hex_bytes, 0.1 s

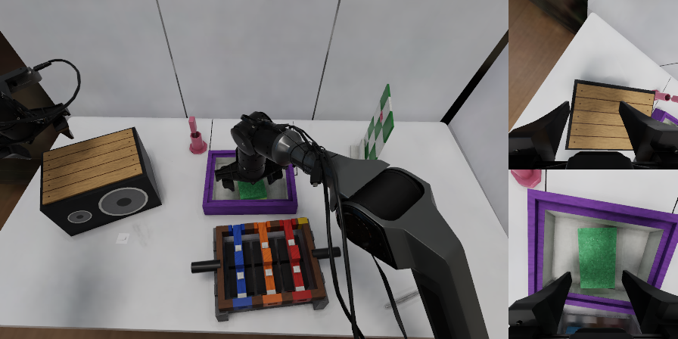R -10 585 407, -3 98 19, 98 0 20, 87. L -443 452 420, -6 94 34, 85 -13 51, 84. Camera 637, 0 79 61, 100 0 0

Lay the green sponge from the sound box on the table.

7FA7FF8208008008001E580080080080080080024F
